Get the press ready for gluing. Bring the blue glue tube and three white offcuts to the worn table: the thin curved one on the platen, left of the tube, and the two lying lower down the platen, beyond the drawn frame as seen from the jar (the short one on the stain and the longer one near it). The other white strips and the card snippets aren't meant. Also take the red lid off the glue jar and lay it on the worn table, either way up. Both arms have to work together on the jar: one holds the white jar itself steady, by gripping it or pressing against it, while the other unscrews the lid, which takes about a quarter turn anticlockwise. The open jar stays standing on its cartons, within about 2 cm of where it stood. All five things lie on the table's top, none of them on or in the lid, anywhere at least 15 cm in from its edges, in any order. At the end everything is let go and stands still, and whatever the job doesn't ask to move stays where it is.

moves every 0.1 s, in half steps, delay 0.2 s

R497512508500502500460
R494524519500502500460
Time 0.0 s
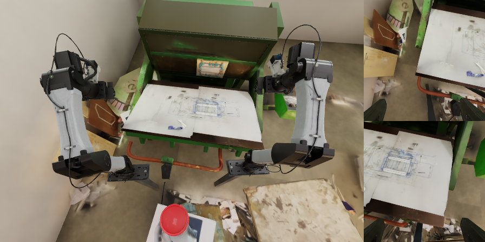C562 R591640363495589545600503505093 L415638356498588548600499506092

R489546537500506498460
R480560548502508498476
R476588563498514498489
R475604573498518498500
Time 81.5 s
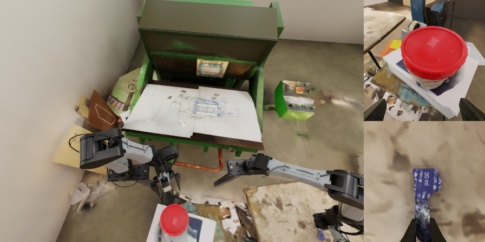C562 R678752224504593463401500487017 L485703258534535413407498463092

R489514491494506505490 L491494489492506497500
R489514491494506505490 L487494491492504499500
R491512491494506505490 L487496491492504501500
R493508495496504502490 L487494491492504501500
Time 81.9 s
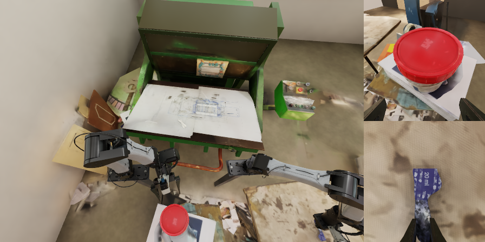C562 R678752223504593462401499488017 L485704256531534411406501467092

R497502494 L489496493494504501500
L491498495
L494500497
L496500498
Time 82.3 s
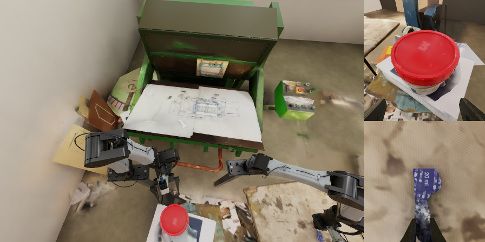C562 R677753222502592460401498490017 L484703255530531410405500469092

hold
hold
hold
hold
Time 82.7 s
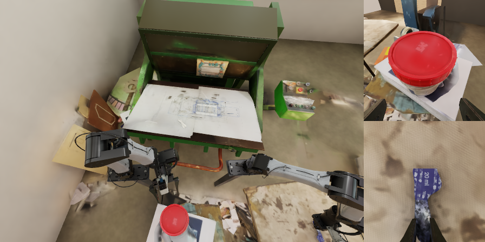C562 R677753222502592460400498490017 L483703255529531409405500469092

R502500502500500500540 L502506498
R500500502500500500540 L504510496
R500484504500500500537 L505520489
R499466506500498500512 L507528485
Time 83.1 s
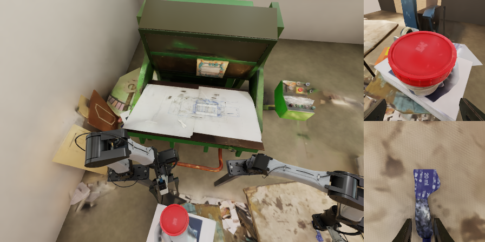C562 R677753222502592460400498490041 L483703254529530409405501470092

R496432518500496500505 L506538479499496510500
R493398529 L506544477499494514500
R489364557495484494500 L508548473498494520500
R490346587493472489500 L509550471500492522500
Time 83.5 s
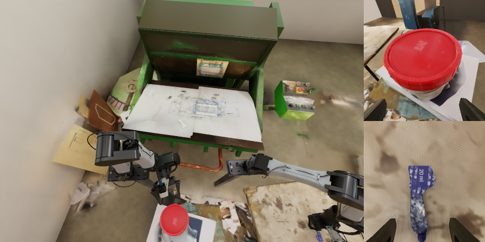C562 R674751224499592462401495490065 L485707251530528409404510472092

R478360627491454491500 L511544471500490524500
R470382646491442491500 L511540473502488524500
R458406655489428493500 L514532481502488522500
R453420657489418493500 L515524485502488518500
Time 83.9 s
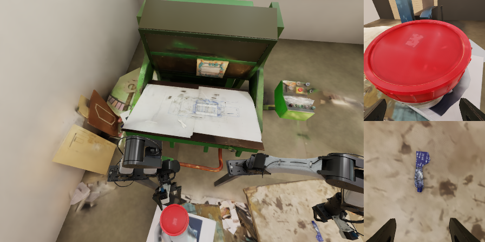C562 R671730237509591459403499477065 L486713245528527408404510474092

R452436655489412493500 L517516488503488514500
R456446653491408493500 L517512488503490510500
R456460647491406493500 L515506489501492508500
R455468645491404493500 L513504487501496506500
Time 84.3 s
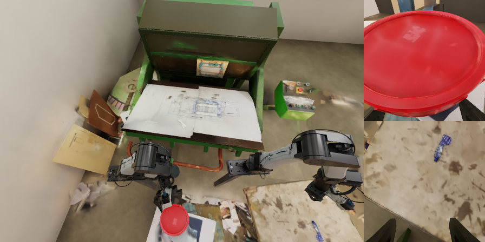C562 R665717262531587461420502440065 L487716242529530409404504471092

R455476641493404493500 L511502489501496506500
R455482641493402493500 L509500491
R453488639495402492500 L509498493
R449492641495402492500 L507498493
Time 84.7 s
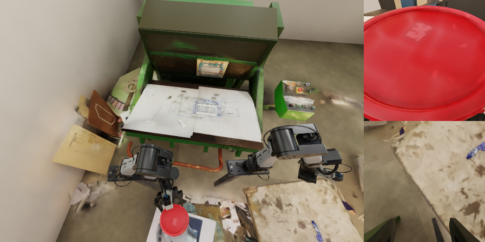C562 R659711284551583477456502410065 L488717241530532410405502469092

R445494642497402492500 L507496493
R441494642497402494500 L508496495
R432496647499402494500 L508496495
R420498650500402496500 L506496495
